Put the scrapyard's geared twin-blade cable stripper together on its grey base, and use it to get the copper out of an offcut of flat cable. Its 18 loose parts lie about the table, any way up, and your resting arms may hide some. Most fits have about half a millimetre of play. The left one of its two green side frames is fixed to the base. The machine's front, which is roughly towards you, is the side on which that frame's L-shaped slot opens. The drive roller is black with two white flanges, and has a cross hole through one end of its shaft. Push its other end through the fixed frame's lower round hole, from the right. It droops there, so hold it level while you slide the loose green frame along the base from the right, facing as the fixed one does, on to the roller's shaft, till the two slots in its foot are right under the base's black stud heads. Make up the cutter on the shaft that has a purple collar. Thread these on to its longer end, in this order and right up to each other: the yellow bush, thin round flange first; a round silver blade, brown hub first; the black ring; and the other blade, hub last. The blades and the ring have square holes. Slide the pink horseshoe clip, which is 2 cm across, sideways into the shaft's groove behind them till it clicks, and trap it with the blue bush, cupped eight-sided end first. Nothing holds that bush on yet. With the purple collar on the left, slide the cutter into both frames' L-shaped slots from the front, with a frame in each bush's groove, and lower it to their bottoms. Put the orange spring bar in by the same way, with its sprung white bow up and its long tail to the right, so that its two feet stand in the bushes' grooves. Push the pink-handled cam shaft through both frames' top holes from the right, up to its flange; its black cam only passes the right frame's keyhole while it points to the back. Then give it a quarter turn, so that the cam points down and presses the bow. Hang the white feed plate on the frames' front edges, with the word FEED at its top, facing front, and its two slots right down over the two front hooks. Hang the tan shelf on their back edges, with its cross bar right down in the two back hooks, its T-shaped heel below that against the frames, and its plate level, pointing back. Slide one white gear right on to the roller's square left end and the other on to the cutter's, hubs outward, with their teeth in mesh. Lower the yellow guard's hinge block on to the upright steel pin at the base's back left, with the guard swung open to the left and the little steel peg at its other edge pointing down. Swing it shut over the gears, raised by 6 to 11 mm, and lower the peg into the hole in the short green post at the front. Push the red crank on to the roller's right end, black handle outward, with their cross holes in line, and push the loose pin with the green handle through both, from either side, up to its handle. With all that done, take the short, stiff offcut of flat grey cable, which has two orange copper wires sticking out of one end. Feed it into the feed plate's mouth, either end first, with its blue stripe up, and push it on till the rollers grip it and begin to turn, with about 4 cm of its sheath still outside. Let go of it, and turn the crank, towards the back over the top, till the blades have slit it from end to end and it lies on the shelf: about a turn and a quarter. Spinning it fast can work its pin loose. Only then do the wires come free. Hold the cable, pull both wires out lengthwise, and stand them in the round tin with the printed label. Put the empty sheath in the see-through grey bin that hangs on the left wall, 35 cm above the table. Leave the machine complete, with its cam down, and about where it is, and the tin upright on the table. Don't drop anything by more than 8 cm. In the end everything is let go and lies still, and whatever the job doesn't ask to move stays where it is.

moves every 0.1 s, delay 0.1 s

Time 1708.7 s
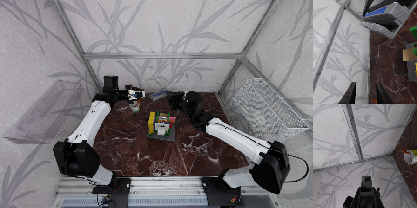C551 R520617360445511582490598480016 L487620361582533547504579438031

R499493502 L505475477521501504500
R499496502 L504476477521501503500
R500499502 L503477477521501503500
L502477477522500503500
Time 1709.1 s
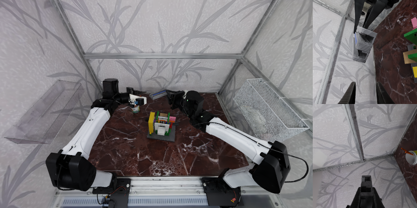C551 R519615360445510583490598481016 L490617354583529547499586449031

L503478477521500503500
L501480484517499503500
L499481487516498502500
L498484488515498502500
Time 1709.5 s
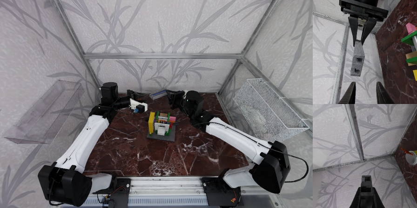C551 R519615360445510583490598481016 L492615348585524547495592462031

L498487486514498502500
L498485489512497501500
L497484491512497501500
L497486491511497501500
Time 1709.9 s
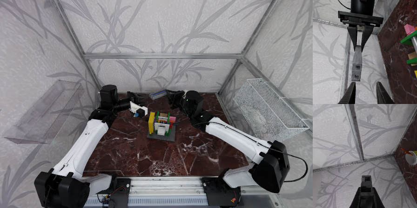C551 R519615361445510583490598481016 L493614345586521547494595470031

L497487491510497501500
L497487490510497501500
L497486490511497501500
L497488491510496501500
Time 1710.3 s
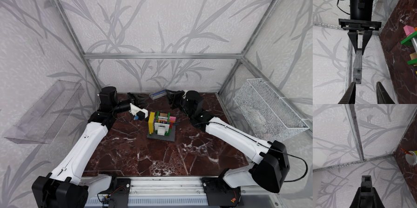C551 R519615361445510583490598481016 L493614342586519547492597475031

L496488494508496500500
L495489497506496500500
L495489499505495500500
L495490499504495500500
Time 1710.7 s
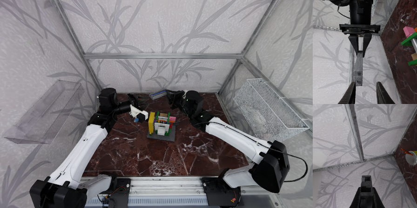C551 R519615361445510583490598481016 L494613341586518547492597478031

L495490499504495500500
L495490499504496499500
L495490499504496499500
L495490499504496499500
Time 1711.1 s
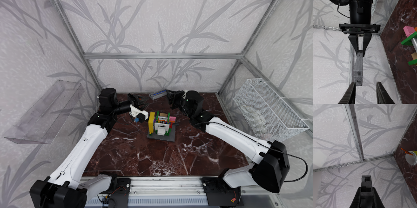C551 R519615361445510583490598481016 L494613341586518548492597479031

L495491498504496500500
L495491498503496500500
L495491498503496500500
L495491498503496499500
L495491498503496499500
L495491498503496499500
L495491498503496499500
L495491498503496499500
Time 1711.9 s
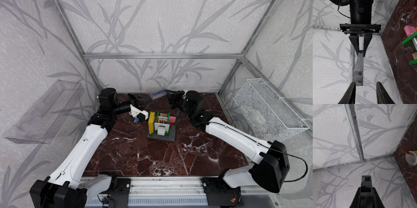C551 R519615361445510583490598481016 L494613341586518548492598480031

L495491499503496499500
L497494500502497500500
L498498501
L499500502
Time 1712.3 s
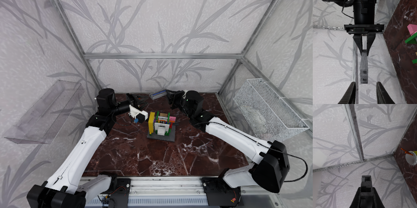C551 R519615361445510583490598481016 L493611340585516550492598483031

L498500502
L499500501
hold
hold
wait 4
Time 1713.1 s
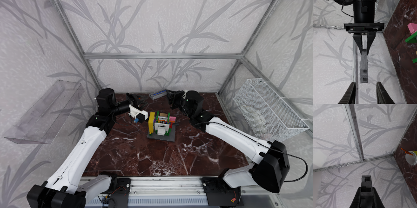C551 R519615361445510583490598481016 L493611341585516551492598483031

hold
hold
hold
hold
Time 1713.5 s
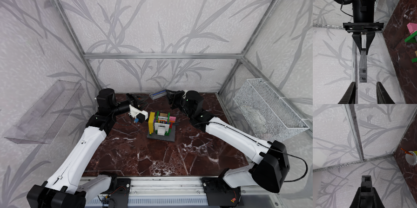C551 R519615361445510583490598481016 L493611341584516551492598482031

hold
hold
hold
hold
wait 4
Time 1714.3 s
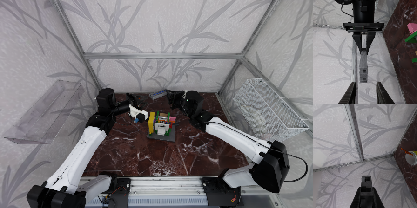C551 R519615361445510583490598481016 L493611341584516551492598482031

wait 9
L504500506
L509500512501500499500
L512501516
L513504518
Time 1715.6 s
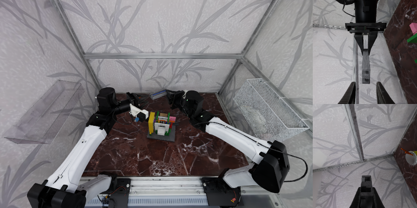C551 R519615361445510583490598481016 L495611343585516550492598482031

L512503516
L511500514
L507499510
L506500509
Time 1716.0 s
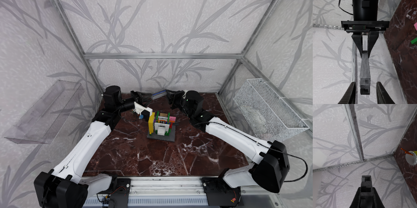C551 R519615361445510583490598481016 L498611345585516550492598482031

L506501509
L507502509
L508502509
L508503509
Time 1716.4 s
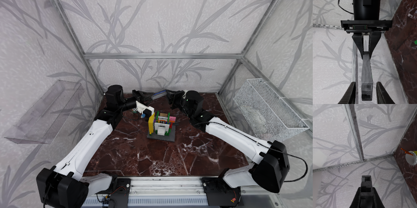C551 R519615361445510583490598481016 L500611347585516551493598482031

L508502509
L505502508
L503501507
L501501505
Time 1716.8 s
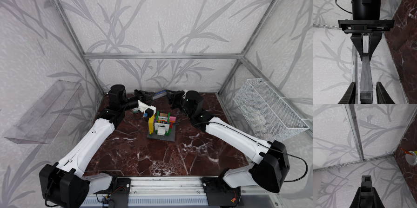C551 R519615361445510583490598481016 L502612348585516551492598482031

L501501505
L501501504
L501501504
L502501504
L501501504
L501501504
L501502504
L501502504
L502502504
L501502504
L502502504501500500476
L502502504501500500476
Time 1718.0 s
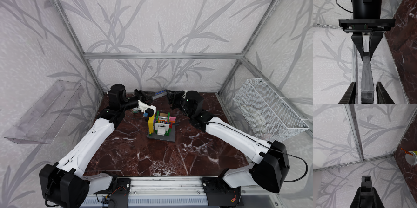C551 R519615361445510583490598481016 L502611348584516551493598482020

L502502504501500500487
L502501504502500500493
L501501504502499500493
L501501504502499500493
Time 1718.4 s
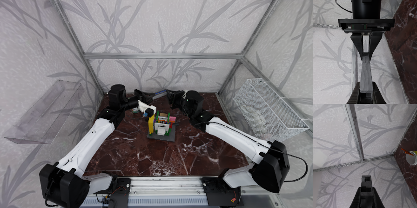C551 R519615361445510583490598482016 L502611348585516551493598482016

L501501504
L501501503
L502501503
L502501503
L502501503
L501501503
L502501503
L501501503
L501501503
L501501503
L501501503
L501501503
L501501502
L501501502
L501501502
L501501502
L501501502
L500501502
L500501502
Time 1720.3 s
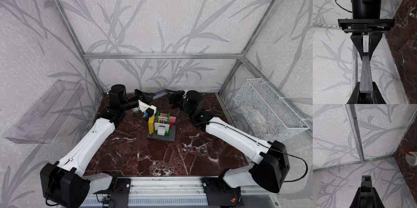C551 R520615361445510583491598482016 L502612348585515551493598483016

hold
hold
hold
hold
R499501499500500501527
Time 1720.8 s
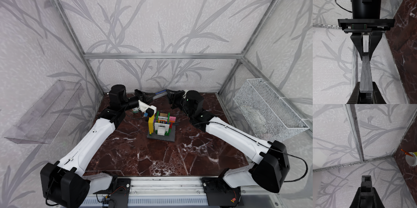C551 R520615361445510583491598482019 L502612349585515551493598483016

R499500499500500501527
R499501499500500500520
L498503498
L499504497497502500490
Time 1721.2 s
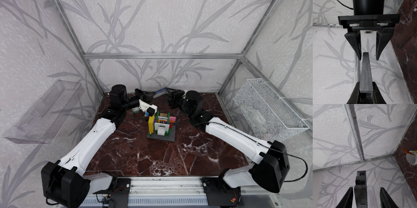C551 R519615361445510583489598481042 L502611350583513554493599486016

L500505496496502500490
L500505496496502500490
R506500492 L501504496496503500490
R512498484 L501504496496502500490
R518498476 L501505495496503500490
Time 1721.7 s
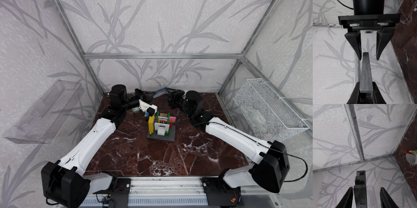C551 R520617360445511583490597480042 L502611350583513554493599486016

R521493471502500499500 L501504495496502500490
R524495473501500494500 L500503496497502500490
R526501478499499489500 L500503496497502500490
R527509484497499484500 L488497504496498500490
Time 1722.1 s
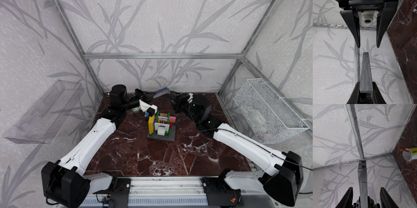C551 R526613351445511583492598481042 L503611350584513553493599486016

R527517487496499480500 L476491511495495500490
R523518492496499482500 L474490512495494500490
R522516491496498483500 L470484512496493500490
R522512489496497484500 L469483510495493500490
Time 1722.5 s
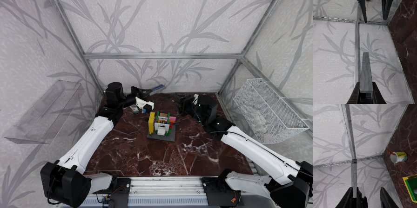C551 R533619348447526581510596475042 L494608355579514560494599485016

R523506488497497485500 L467483511494492500490
R524502486498497486500 L463483510494491500490
R524502485498496486500 L463485508493491500490
R524504485497496486500 L463487507492492500490
